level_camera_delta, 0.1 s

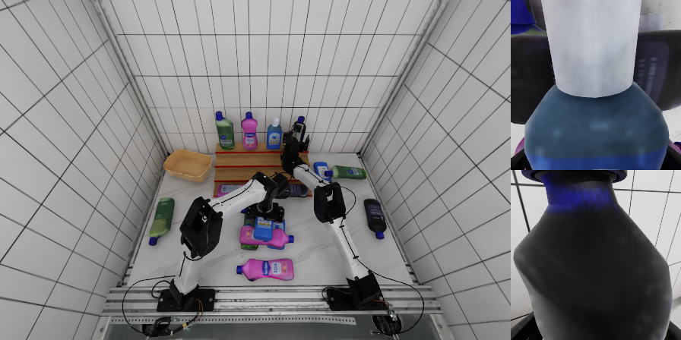R 224 697 826, 43 -1 90, 90 1 -43, 84. L 36 788 393, 0 100 0, 99 0 -12, 92. Camera 889, 0 76 64, 100 1 0

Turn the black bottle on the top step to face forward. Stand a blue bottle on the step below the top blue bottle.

R498508506497497499495 L499504500500500501497
